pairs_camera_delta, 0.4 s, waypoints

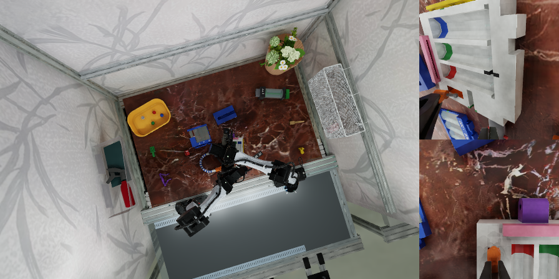R 95 24 1316, 0 -32 95, 100 -2 -1, 5. L 103 124 1307, 4 -54 84, -5 84 54, 0. Camera 1378, 0 -5 -100

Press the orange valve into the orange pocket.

R: position x=+0 y=+0 z=+0 grip=-4 | L: position x=-1 y=+5 z=+24 rotation rx=-1.1 ry=-0.2 rz=+0.0
